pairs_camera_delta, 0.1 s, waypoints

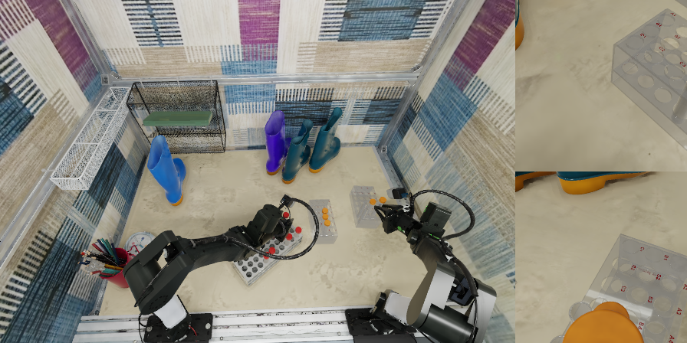R 427 128 859, -32 -35 88, 93 -29 23, 14. L 98 159 855, 56 -17 81, 75 51 -42, 42. Camera 887, -1 -63 -78

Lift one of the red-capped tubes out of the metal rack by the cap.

R: position x=-3 y=-2 z=+1 rotation rx=+0.4 ry=-0.1 rz=-0.7 grip=-4 | L: position x=+0 y=-7 z=+0 rotation rx=+0.5 ry=+1.0 rz=+0.6 grip=+1
